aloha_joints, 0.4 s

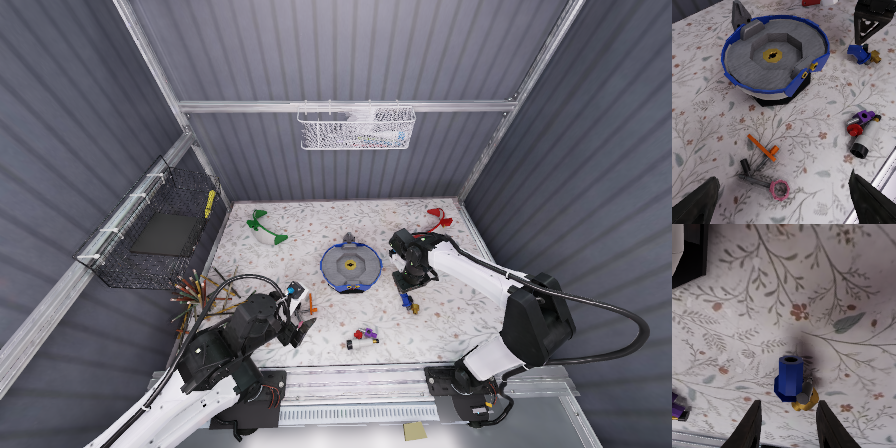R joints 27 94 68 -65 1 10, 249 -179 75, -1 -2 -100, 31 -95 2, 39. L joints -45 30 37 -46 0 -1, 154 153 177, 56 -54 -63, -69 -72 0, 89. Camera -59 56 792, 64 -1 -77, -2 -100 -1
[-0.791, 0.531, 0.641, -0.797, -0.008, -0.017, 1.00, 0.470, 1.646, 1.180, -1.133, 0.024, 0.168, 0.43]

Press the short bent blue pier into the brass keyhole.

[-0.791, 0.531, 0.641, -0.797, -0.008, -0.017, 1.00, 0.462, 1.663, 1.078, -1.015, 0.025, 0.169, 0.42]
